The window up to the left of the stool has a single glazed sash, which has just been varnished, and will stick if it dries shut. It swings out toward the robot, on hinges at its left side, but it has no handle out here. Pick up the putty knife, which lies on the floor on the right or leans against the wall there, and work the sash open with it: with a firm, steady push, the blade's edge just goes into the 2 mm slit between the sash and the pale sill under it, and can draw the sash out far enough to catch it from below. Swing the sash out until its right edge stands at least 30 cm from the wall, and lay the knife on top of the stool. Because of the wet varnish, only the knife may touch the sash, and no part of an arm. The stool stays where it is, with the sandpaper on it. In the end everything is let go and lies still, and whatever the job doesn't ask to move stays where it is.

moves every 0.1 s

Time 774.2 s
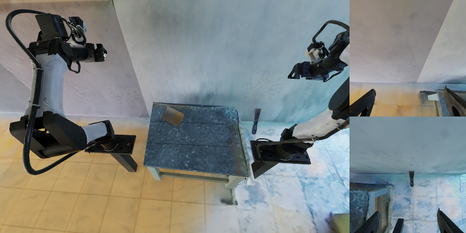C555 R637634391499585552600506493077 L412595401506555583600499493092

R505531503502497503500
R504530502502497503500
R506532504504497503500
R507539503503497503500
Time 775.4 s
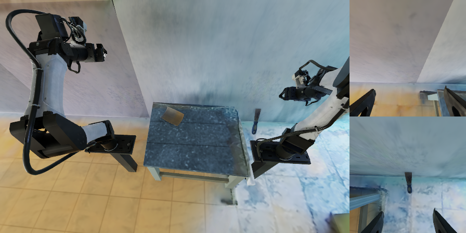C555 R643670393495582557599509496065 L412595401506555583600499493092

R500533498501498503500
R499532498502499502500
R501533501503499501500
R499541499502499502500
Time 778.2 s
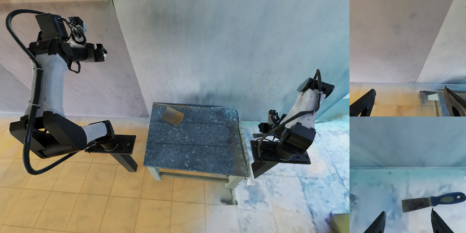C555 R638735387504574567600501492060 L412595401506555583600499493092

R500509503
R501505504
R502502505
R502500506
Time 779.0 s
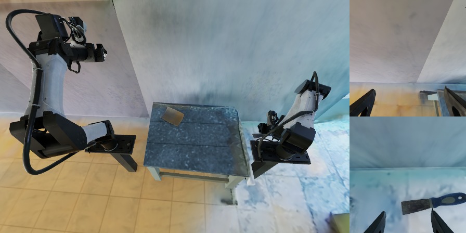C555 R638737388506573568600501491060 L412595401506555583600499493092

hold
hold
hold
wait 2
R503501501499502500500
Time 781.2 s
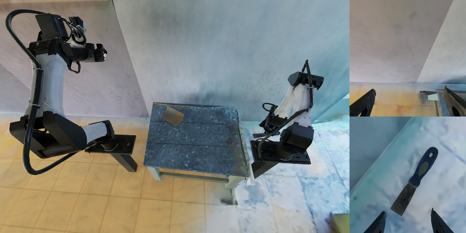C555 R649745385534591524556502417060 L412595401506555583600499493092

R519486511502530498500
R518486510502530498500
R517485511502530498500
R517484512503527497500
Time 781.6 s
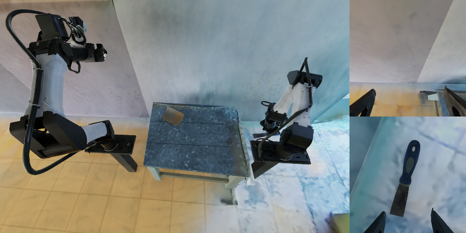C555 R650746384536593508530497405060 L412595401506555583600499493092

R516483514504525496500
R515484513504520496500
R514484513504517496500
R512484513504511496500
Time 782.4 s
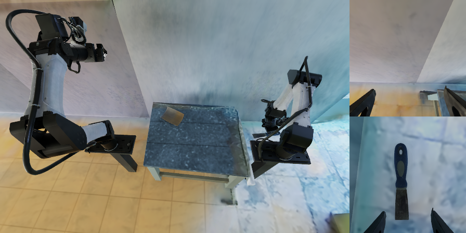C555 R652746384538593500508496400060 L412595401506555583600499493092

R510485514503501496500
R509487512502500497500
R505492507
R502497501
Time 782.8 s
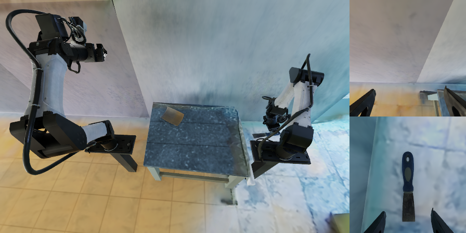C555 R654742387541591502507499400060 L412595401506555583600499493092

R500500498
R500501498
R499501498
R499501498
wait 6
R501507499
R503513499
R507526500
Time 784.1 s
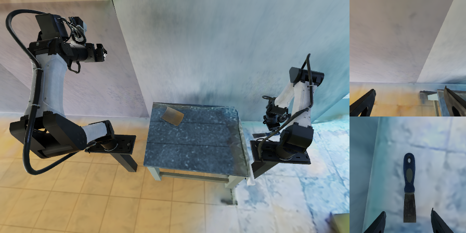C555 R655742389541591503508500400060 L412595401506555583600499493092

R508539498
R508549491
R509548489
R507538491
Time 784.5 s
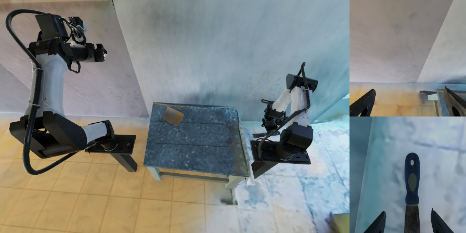C555 R658754390542591502508499400060 L412595401506555583600499493092

R506532493499499501495
R505529494500499501495
R504529492
R502527490
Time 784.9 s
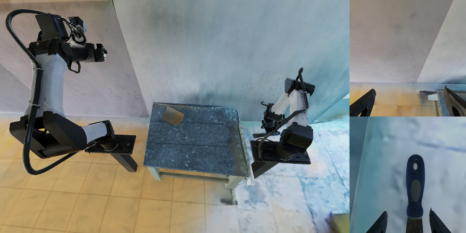C555 R660760391543590503510499400056 L412595401506555583600499493092

R501524490
R500519491
R500519491
R500520490
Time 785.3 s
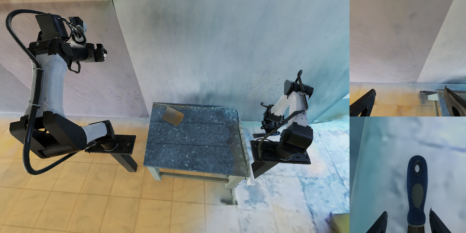C555 R661763392543590504510499400056 L412595401506555583600499493092

R500521489499501503500
R499522488498501503500
R498520488498500503500
R496517488498500503500
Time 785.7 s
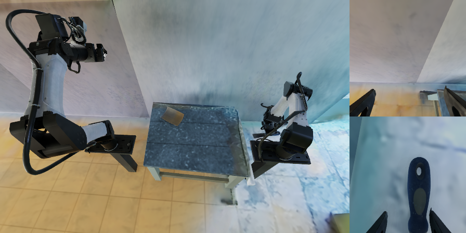C555 R662765392543590504510499400056 L412595401506555583600499493092

R496515488499500503500
R496515488499501503500
R496515488499501503500
R496515488499501503500
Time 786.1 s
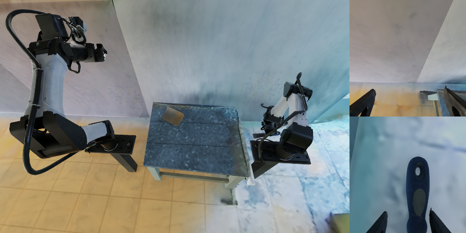C555 R662766391543590503510499400056 L412595401506555583600499493092

R495513490499501503500
R497506495
hold
hold
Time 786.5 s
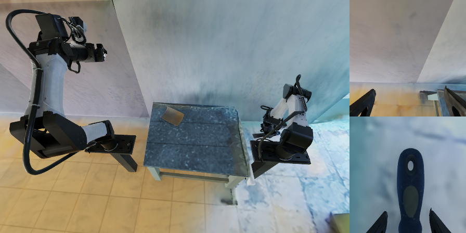C555 R661769389541591502510498400056 L412595401506555583600499493092

hold
hold
hold
R500499499500500500481
R500499499500500500481
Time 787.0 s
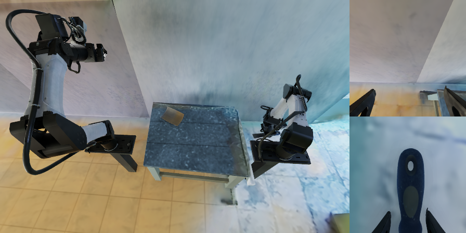C555 R661769389541591502510498400042 L412595401506555583600499493092

R499499499500500500460
R499499499500500500463
R499499499500500500471
R499499498500500500470
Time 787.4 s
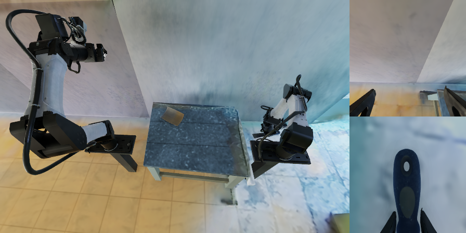C555 R661769389541591502509498400031 L412595401506555583600499493092

R499499499500500500470
R499499498
R499494499
R499489499
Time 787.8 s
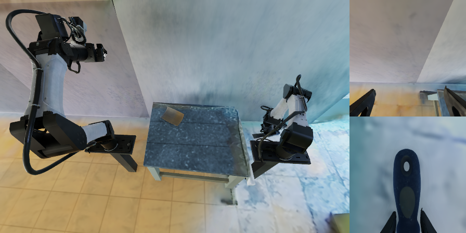C555 R661769388541591502509498400031 L412595401506555583600499493092

R499478501
R500468507501498499490
R501455517502495495490
R501448525504492492490
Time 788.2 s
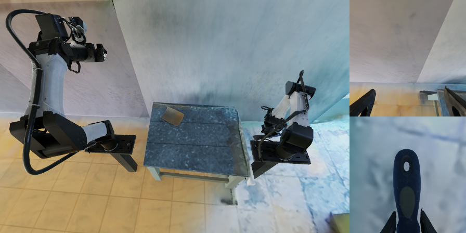C555 R658762383539592500510495401031 L412595401506555583600499493092

R503458525504493492490
R497459522501489490490
R492458517500486489490
R493460515499487489490
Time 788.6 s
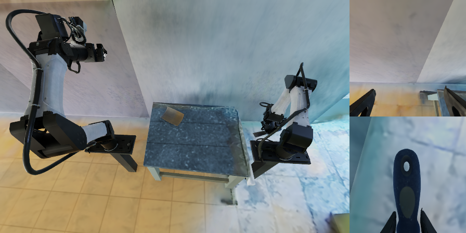C555 R655751385544590505520495402031 L412595401506555583600499493092

R493457518500486487490
R492453518500485486490
R491456516499485486490
R490455516499485486490
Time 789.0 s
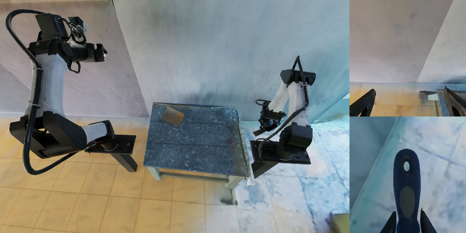C555 R650742387550586511532493406031 L412595401506555583600499493092

R489452514500484485490
R489455512500485486490
R488454512499485485490
R487453510499484485490
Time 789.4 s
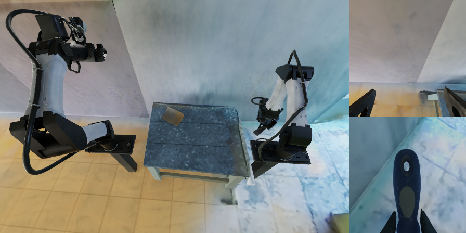C555 R644729387557580520548487413031 L412595401506555583600499493092

R488456511500486485490
R487455511500485485490
R485453509500485485490
R486457509501486486490
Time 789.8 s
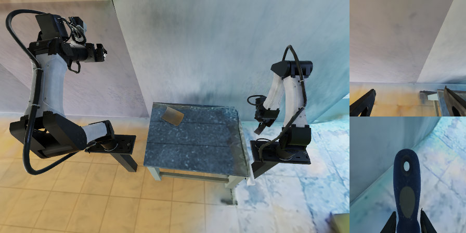C555 R639718387562573529560481422031 L412595401506555583600499493092

R485456511502485485490
R484455509501484484490
R486460507500487486490
R484459509501486485490
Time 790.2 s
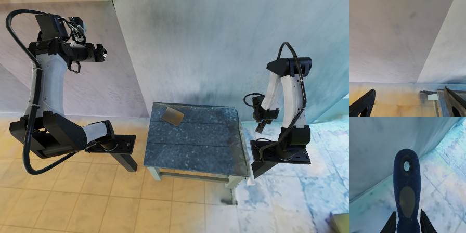C555 R633708388564566540569474433031 L412595401506555583600499493092

R482456509502485485490
R483462508501487486490
R482461509501486486490
R480459510502485485490
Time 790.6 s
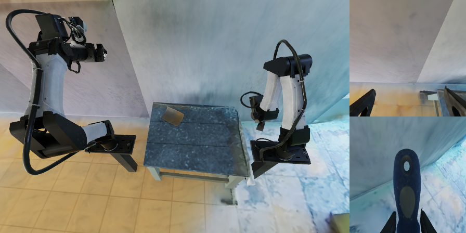C555 R627698389563559550576466444031 L412595401506555583600499493092

R482464509502487487490
R480463510502487486490
R478462508502485485490
R481465509503487487490
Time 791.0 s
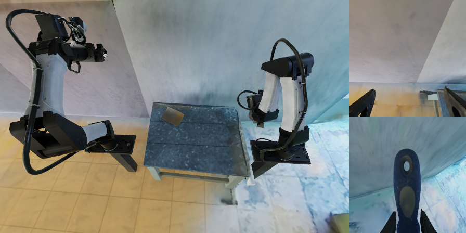C555 R619688391559552562580459457031 L412595401506555583600499493092

R479466508502487487490
R476465507502485486490
R477467508503487488490
R476467508502487487490
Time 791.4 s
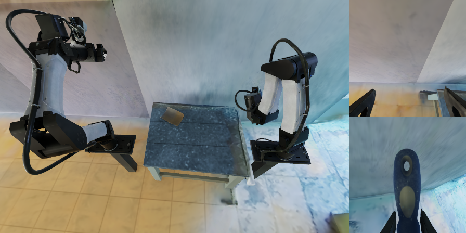C555 R612680393554545571582451470031 L412595401506555583600499493092

R473466508502486486490
R477470507503488488490
R475470507503487488490
R472469506502485487490
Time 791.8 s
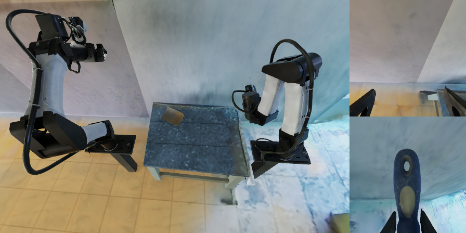C555 R604673394546539580580443482031 L412595401506555583600499493092

R474470506503487489490
R472469507503486488490
R469469506503485487490
R473472506503487489490
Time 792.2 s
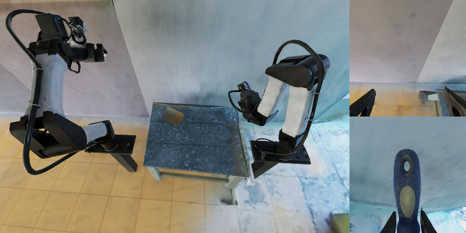C555 R595666396536533587575435493031 L412595401506555583600499493092

R471471506504486489490
R467470506504484488490
R470473505503485490490
R467472506503484490490
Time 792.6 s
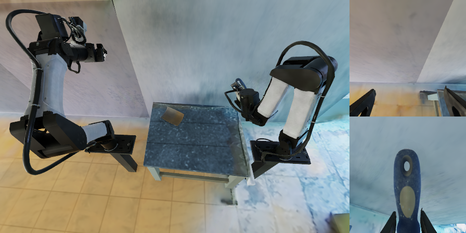C555 R587659397527527592569427501031 L412595401506555583600499493092

R463470507504482489490
R466474506504484491490
R463471507505483490490
R458466508506481490490
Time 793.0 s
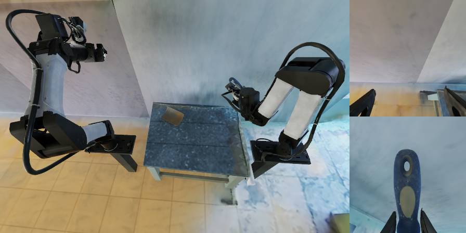C555 R580654397516524596559420511031 L412595401506555583600499493092

R462467509507483493490
R459465509507482492490 L506501499501501500500
R456465507507481490490 L512502498502503499500
R461466506507483493490 L510503498
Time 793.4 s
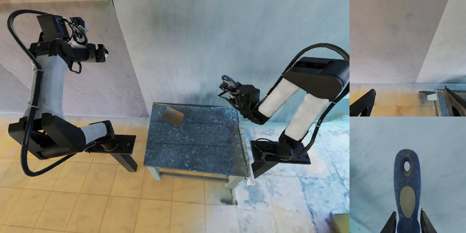C555 R571647399503520598548414516031 L414595401508554583600499491092

R459465505508482492490 L517505497502504499493
R456464504509480490490 L525507496503506498493
R462467504508484493490 L520507496502505498500
R462466503509483492490 L523507494503505498494
